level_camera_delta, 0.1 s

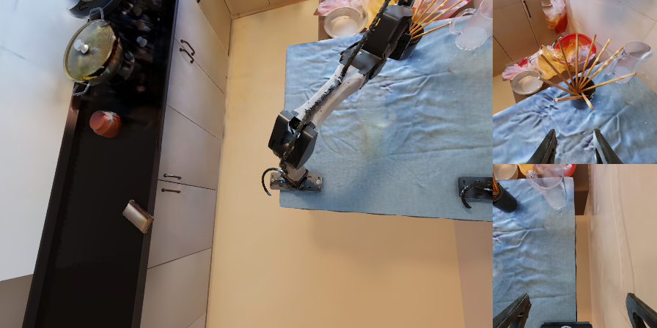R 578 613 327, 4 88 48, 100 1 -9, 93. L 221 671 495, 46 54 70, 83 -1 -55, 38. Camera 868, -31 93 20, 95 32 0

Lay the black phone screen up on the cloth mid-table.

R500500500 L416490497505485498508
